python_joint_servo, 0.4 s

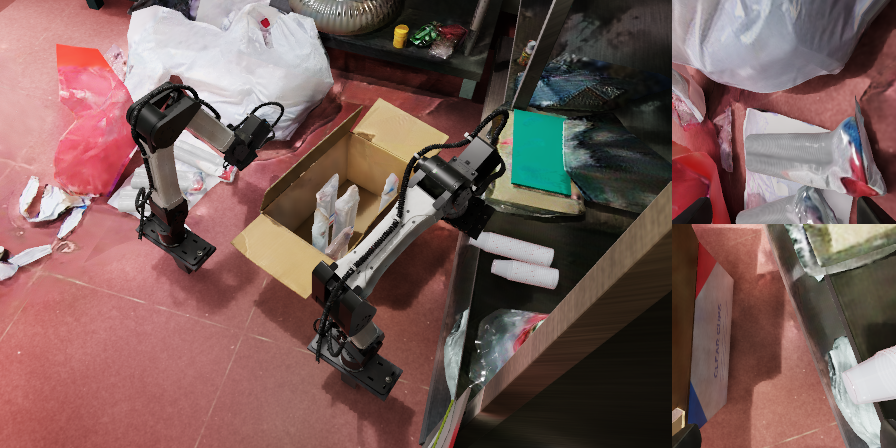R joints -13 77 99 -85 -7 -10, 272 -322 461, 48 0 -88, -2 -100 -1, 94. L joints -7 100 36 0 -46 13, 323 361 163, 39 67 -63, 2 -69 -73, 75. Camera -335 -450 1314, 44 30 -84, 57 -82 1
right.servo_j([-0.228, 1.335, 1.731, -1.479, -0.114, -0.178])
right.gripper.move(0.094)
left.servo_j([-0.123, 1.745, 0.623, 0.005, -0.798, 0.231])
left.gripper.move(0.075)

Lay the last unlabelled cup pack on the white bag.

left.servo_j([-0.124, 1.737, 0.627, -0.038, -0.790, 0.214])
left.gripper.move(0.076)
